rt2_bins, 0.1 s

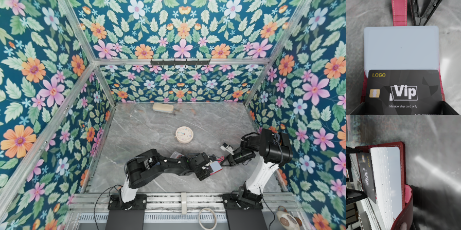R 200 -251 11, -16 79 -60, 22 -56 -80, 0. L 175 -126 28, 24 -55 -80, -92 -39 -1, 84. Camera -110 62 911, 62 0 -78, 0 -100 0

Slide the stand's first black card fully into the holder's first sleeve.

0 128 128 128 128 128 128 255 128 128 128 128 128 129 84
